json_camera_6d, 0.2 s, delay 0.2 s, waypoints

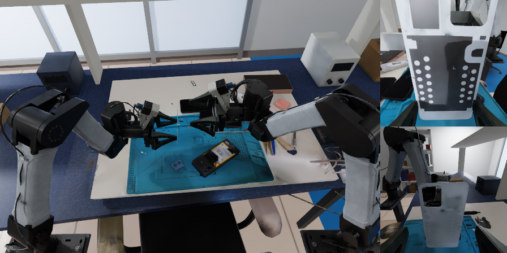R 10 -42 710, -100 0 -2, -1 -76 65, 87. L -53 10 769, 100 0 2, 1 75 -67, 70. Camera 710, 0 -64 -77
{"right": {"position": [0.010, -0.042, 0.710], "rotation": [0.009, -0.647, -0.762, -0.013, -0.763, 0.647], "gripper": 0.087}, "left": {"position": [-0.053, 0.010, 0.769], "rotation": [0.014, -0.666, -0.746, 0.009, 0.746, -0.666], "gripper": 0.070}}

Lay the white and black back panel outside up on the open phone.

{"right": {"position": [0.002, -0.042, 0.712], "rotation": [0.011, -0.653, -0.757, -0.006, -0.757, 0.653], "gripper": 0.086}, "left": {"position": [-0.053, 0.010, 0.769], "rotation": [0.017, -0.664, -0.747, 0.011, 0.748, -0.664], "gripper": 0.059}}
